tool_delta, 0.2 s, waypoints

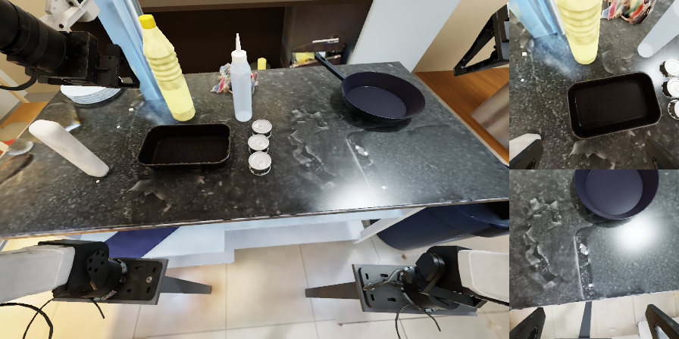R 367 154 290, 0 88 47, 100 1 -2, 95. L -276 196 338, 10 81 57, 99 -2 -15, 95. Camera 459, -1 83 56, 100 1 0

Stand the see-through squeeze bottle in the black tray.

L527525520496522501500
